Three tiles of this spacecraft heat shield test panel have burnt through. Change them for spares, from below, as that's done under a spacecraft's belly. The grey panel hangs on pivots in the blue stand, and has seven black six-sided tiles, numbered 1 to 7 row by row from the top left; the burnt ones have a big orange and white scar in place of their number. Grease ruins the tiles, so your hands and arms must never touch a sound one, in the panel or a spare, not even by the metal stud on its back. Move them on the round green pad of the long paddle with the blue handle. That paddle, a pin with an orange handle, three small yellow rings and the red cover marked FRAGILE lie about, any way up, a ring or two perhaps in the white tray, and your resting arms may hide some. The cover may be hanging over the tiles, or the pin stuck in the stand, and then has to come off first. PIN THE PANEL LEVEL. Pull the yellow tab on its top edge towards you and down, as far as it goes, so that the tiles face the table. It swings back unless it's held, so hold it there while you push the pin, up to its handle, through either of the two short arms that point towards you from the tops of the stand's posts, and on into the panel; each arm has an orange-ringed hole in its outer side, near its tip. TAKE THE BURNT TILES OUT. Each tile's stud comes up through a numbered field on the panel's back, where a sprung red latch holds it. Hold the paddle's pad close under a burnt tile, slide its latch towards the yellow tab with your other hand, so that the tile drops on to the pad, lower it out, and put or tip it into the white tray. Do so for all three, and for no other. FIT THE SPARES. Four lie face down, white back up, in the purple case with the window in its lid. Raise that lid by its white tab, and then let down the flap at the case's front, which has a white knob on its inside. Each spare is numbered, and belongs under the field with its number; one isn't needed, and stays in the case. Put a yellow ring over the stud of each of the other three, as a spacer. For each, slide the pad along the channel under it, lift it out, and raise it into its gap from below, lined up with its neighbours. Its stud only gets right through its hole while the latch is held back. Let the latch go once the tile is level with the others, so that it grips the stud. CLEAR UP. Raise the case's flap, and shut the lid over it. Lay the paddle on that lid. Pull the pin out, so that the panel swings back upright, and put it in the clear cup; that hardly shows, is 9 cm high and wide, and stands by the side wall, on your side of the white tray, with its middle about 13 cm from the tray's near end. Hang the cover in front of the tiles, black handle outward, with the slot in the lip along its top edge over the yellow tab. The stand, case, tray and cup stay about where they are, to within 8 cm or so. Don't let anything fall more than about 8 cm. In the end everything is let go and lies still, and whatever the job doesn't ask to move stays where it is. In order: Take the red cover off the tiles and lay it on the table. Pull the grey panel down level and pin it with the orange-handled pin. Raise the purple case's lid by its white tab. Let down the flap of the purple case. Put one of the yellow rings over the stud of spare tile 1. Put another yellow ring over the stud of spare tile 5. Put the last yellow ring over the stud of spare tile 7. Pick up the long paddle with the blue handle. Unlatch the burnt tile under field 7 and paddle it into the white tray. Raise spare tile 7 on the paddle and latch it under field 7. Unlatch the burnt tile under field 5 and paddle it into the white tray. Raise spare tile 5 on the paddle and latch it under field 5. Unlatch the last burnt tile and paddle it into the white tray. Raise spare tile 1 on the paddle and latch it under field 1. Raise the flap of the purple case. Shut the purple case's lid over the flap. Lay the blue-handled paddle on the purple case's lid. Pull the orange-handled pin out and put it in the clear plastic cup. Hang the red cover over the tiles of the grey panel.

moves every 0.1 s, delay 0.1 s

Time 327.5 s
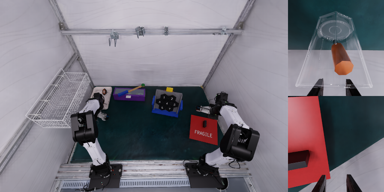C549 R624692373516590541528456586030 L393699369441581500500501400029

R494520494491495502500 L517478492497499500500
R494514493492497502500 L521468493
R494509493494498502500 L519466498
R494508493494498502500 L516465499502498501500
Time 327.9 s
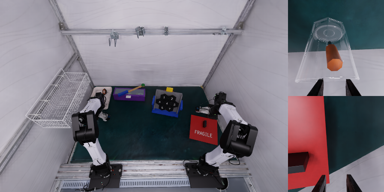C549 R625695374515592538524460588030 L398696367442581497500496400029

R493509491494498502500 L513466496502497501500
R493510491494498502500 L512466497503497502500
R493509491495499502500 L512469498503498502500
R495507493496499501500 L510472497503498502500
